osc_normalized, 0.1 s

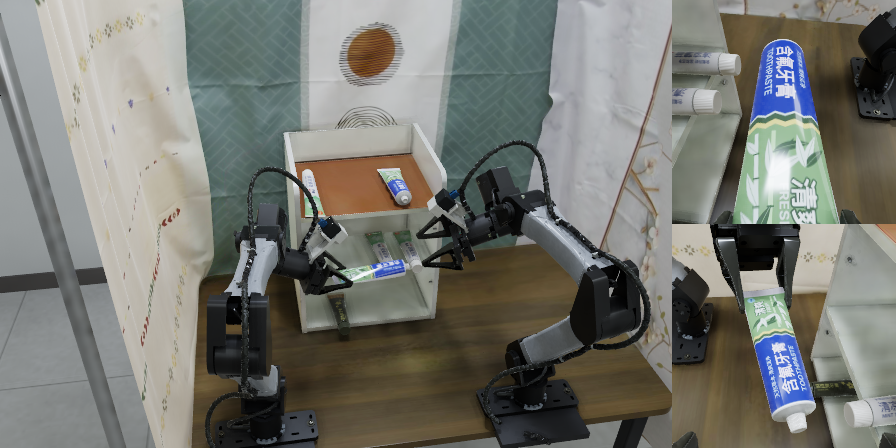R 176 -81 292, 13 91 -40, 99 -12 5, 87. L 173 88 244, 8 -89 -44, -99 -11 5, 49. Camera -862 248 1061, 83 -12 -55, -15 -99 -1

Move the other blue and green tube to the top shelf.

[-0.006, 0.002, -0.017, -0.002, 0.006, 0.021, -0.88, -0.004, 0.004, -0.004, -0.005, 0.002, -0.014, 0.87]
